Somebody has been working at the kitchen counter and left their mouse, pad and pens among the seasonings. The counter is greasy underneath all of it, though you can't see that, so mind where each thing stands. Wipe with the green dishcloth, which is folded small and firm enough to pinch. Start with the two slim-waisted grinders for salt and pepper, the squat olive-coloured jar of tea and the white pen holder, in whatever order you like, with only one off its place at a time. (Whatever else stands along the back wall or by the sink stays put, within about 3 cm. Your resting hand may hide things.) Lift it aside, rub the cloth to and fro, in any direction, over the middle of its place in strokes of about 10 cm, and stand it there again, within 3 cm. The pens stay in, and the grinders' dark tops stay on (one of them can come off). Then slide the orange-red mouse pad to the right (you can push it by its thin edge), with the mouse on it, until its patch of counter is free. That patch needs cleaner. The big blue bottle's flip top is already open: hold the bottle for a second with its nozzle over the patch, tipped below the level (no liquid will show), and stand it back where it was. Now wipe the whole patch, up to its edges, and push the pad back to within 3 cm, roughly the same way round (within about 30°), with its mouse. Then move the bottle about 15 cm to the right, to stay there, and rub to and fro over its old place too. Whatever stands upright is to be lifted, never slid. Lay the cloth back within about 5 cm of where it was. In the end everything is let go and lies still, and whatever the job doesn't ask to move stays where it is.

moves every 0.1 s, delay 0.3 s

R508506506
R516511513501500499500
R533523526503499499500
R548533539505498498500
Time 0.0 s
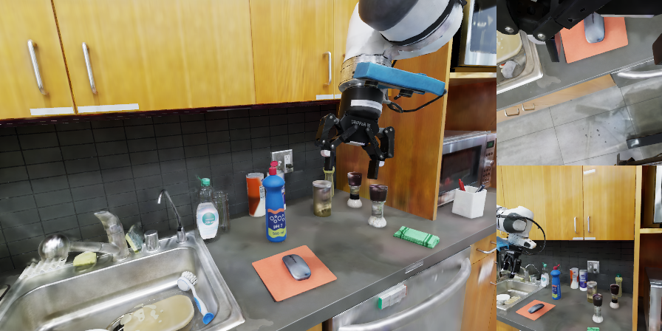C512 R544535357475594475404472491087e639447286

R562541548506498498500
R570544552507498497500
R574544553508498497500
R575542552508497497500
R575540552509497498500
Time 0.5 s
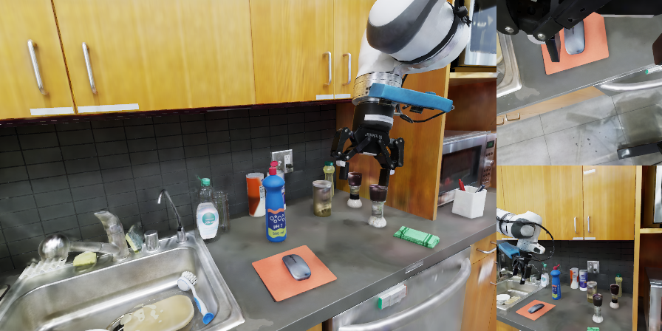C512 R558544368477595478404474490087e638447288

R576538552509497498500
R578535551510497498500
R579534551510497497500
R580531551510498497500
R581530551511498497500
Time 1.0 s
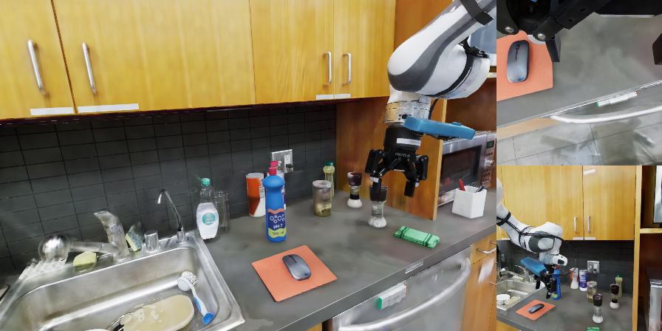C512 R586559387479597489403478486087e636445293

R582528550511498497500
R583526550511497497500
R584524551511497497500
R584522553511497497500
R585521554512498498500
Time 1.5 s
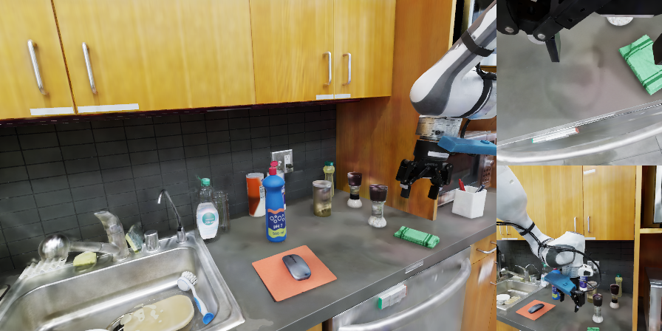C512 R615570405481598503403482483087e634444303

R584522554512499499500
R585521554513499499500
R587521554513499498500
R588519552515500497500
R590517551516501497500
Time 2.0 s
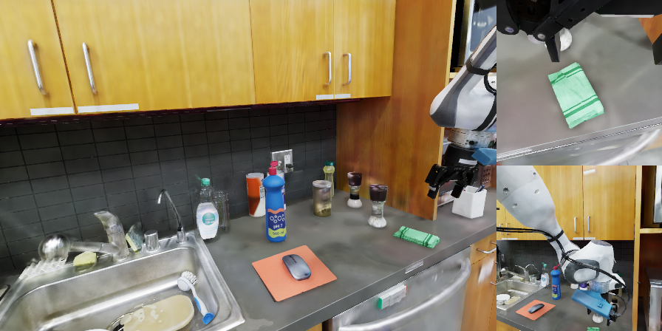C512 R646578421483597519403487480087e635445319

R593513547519504497500
R595509543521506497500
R589504535522507497500
R581499528523508497500
R560496521520507498500
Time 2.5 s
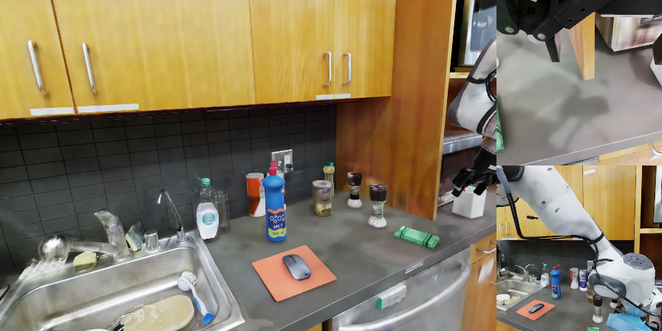C512 R678583436486591539402492482087e636450339

R544493515517505498500
R523494512511502499500
R510495510506500500500
R502496509504499500500
R500497508503499500500
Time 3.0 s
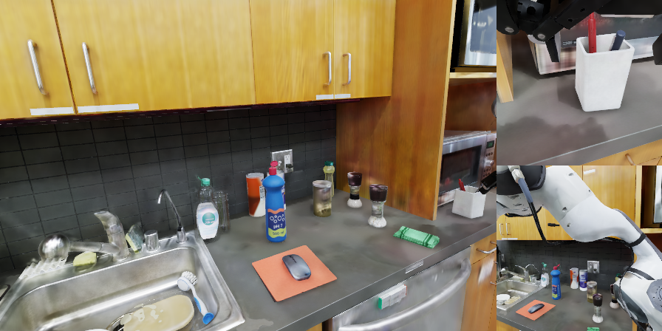C512 R705583441495579561400500492087e642455348

R500498507
R501499505
R502499504
R502500502
hold
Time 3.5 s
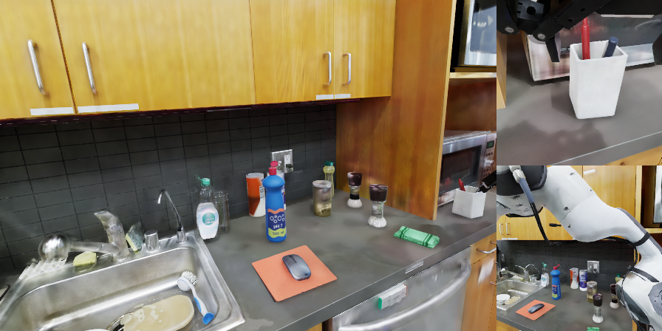C512 R706582443496578563400500493087e643456349

hold
hold
hold
hold
hold
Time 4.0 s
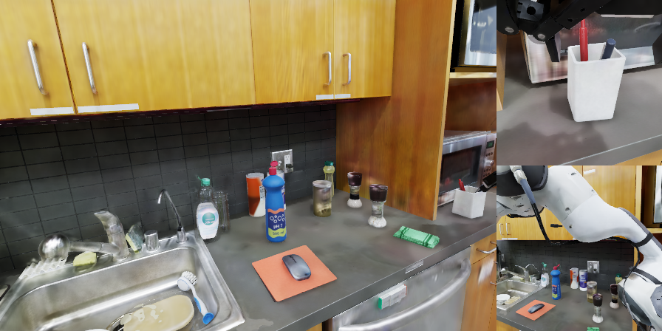C512 R707582444495577564400500492087e643456349

hold
R500502502500497500500
R501504505500493500500
R503509511500487500500
R505514516499481500500
R504521523498483499500
R501527529497486499500
R496530533497491499500
R491531535496494499500
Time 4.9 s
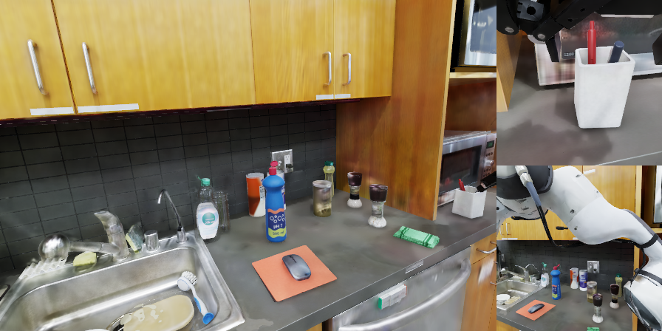C512 R706582447488575565402500482087e645458351

R492526529497496499500
R496519522497498499500
R500511513
R502505507
R502501503
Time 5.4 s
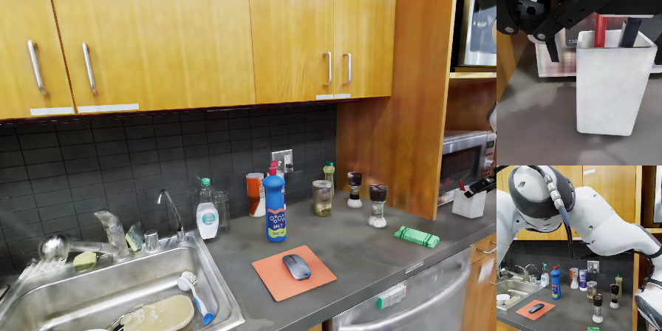C512 R703592459480576562405500470087e647467362

R501500502
hold
hold
R500502498
R500502498
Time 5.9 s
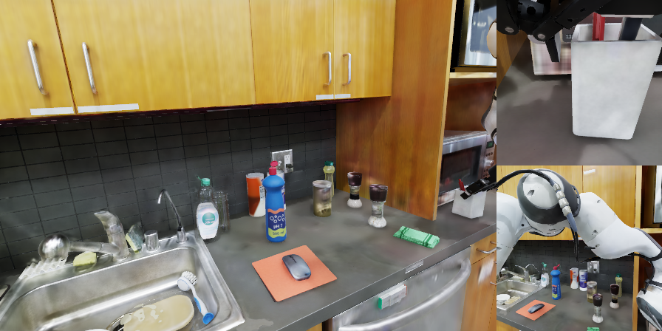C512 R704593461480576562405500470087e648469364

R500502498
R500501498
hold
hold
hold
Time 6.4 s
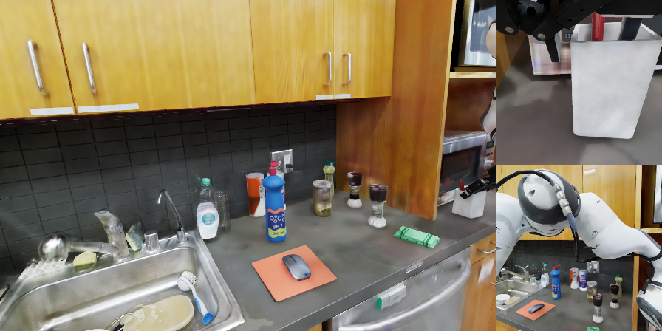C512 R704594461481577561404500470087e647469364

hold
R501500499500500500460
R501500499500500500460
R500500499500500500460
R500500499501500500460
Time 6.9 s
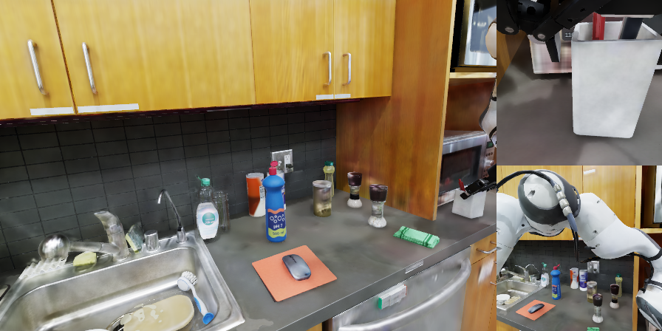C512 R704594461481577561405500470085e647469364

R499500499500500500460
R499500500501500500460
R499500500501500500460
hold
hold
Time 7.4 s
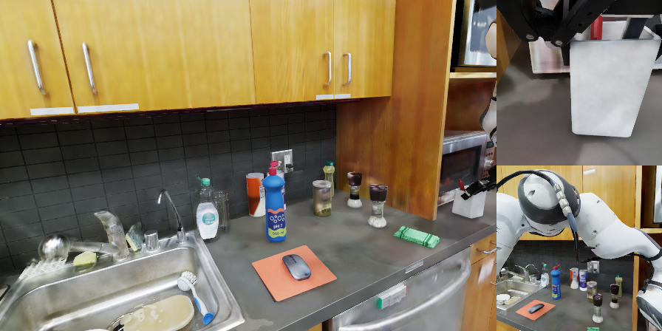C512 R704594461481577561404500470066e647469364

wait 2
R499494500
R499488500
R500480500
R501472500
R509472503500499501490
R517475505500498501490
R531482512500496502490
R542488518500494502490
R558494526499494502490
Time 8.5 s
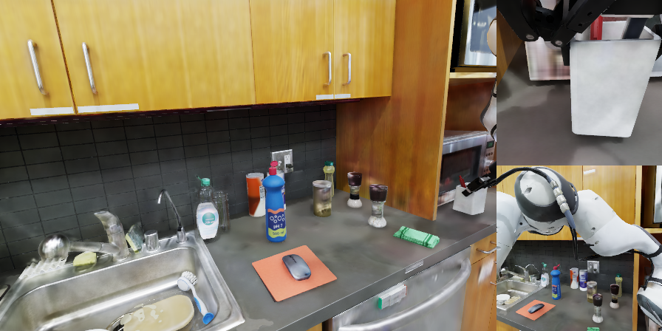C512 R706590462482577561405502470066e647468364

R569500532499494502490
R575504536498496502490
R577506539498497502490
R572507538498500502490
R566507536498502502490
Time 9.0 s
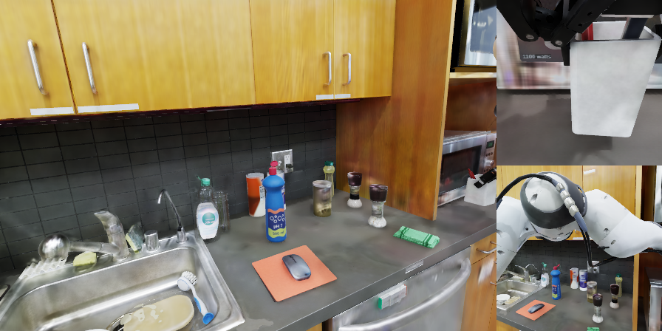C512 R719585466480576562406502466066e653472365

R553507531498504502490
R542507526498504502490
R528511519498503502490
R518514513497501502490
R510516507497500502490
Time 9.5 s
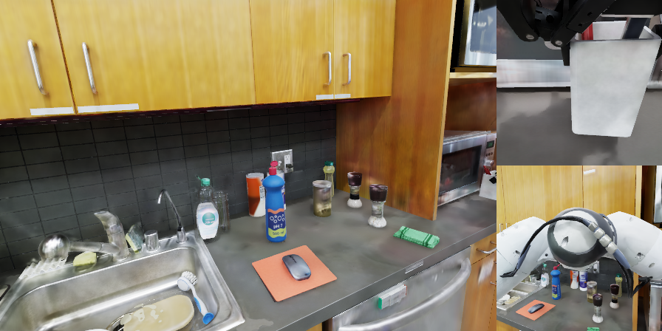C512 R746586477482576563405503469066e667492372

R506516504498499502490
R504515502498499503490
R504514501499499503490
R504508501
R503503501
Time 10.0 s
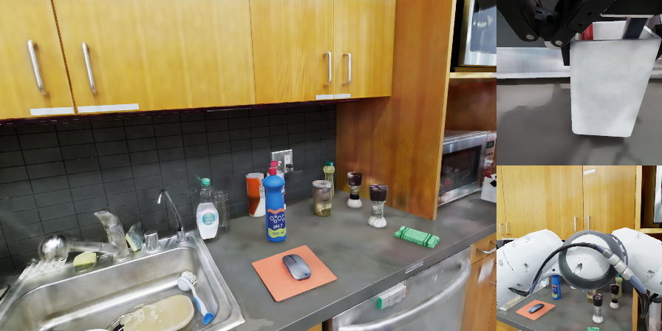C512 R751591480483577562404502471066e671502373

R502501501
R502501501
R501501501
R501501501
hold
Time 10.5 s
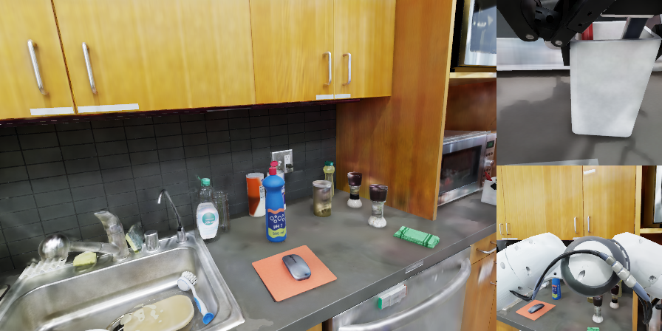C512 R752594480483577562404502471066e672504373

hold
hold
hold
hold
hold
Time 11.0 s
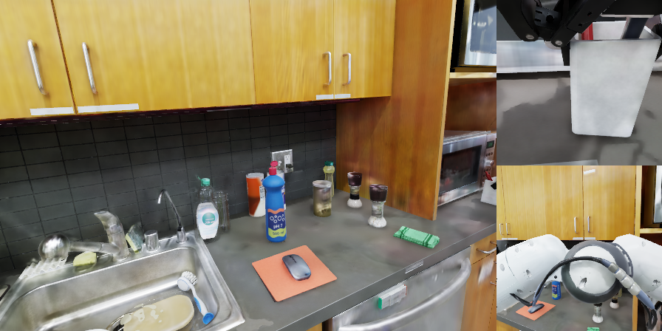C512 R752594481481576562404500470066e674505373

hold
hold
R499501499499500499521
R499501499499500499521
R499501499499500500521
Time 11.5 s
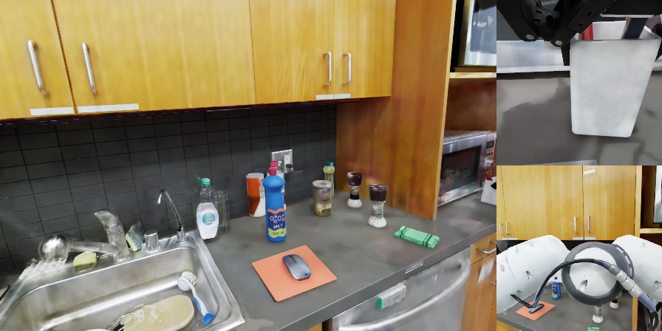C512 R752594481481576562405500470066e674506373

R499500500500501500513
R500500500500501500505
hold
hold
hold
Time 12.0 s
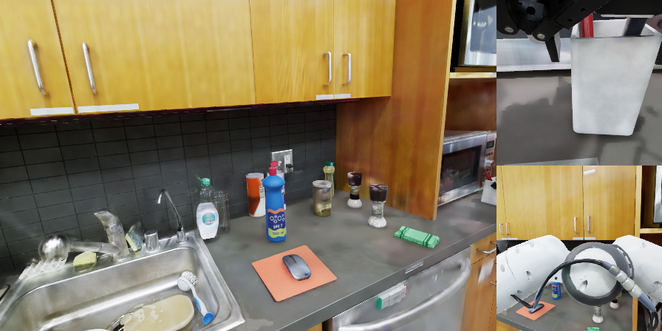C512 R752594481480577561405499470087e674506373

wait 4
R503495493
R505490486
R509481473
R511472462
R503472460501498499500
R492476461501496500500
R469484462500494500500
R450492462499492500500
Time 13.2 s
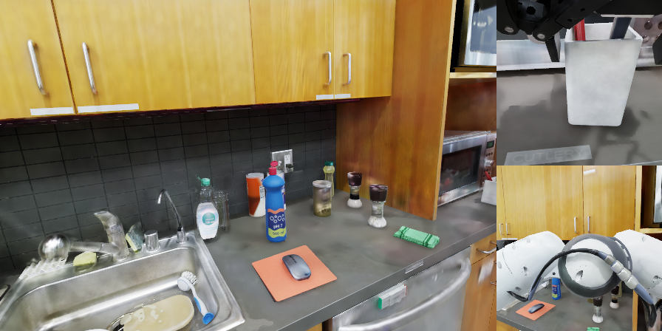C512 R756591475483577561404500473087e674501371

R426498459497490500500
R412500456497489499500
R402501453496489498500
R398500450497489497500
R397498449497490497500
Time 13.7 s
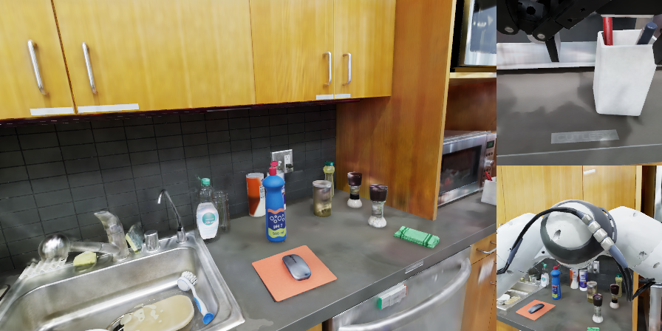C512 R746588464480578559405499468087e667487368

R398497448497491497500
R400495449498491497500
R402494450498491497500
R404494452498492497500
R406493454499493497500
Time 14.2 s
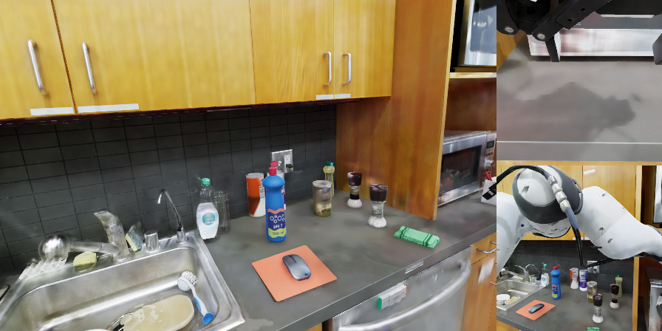C512 R711593452476582551409498459087e652468362

R408493456499493496500
R409493457499493496500
R410493458499493496500
R411493459499493496500
R416494462498493496500
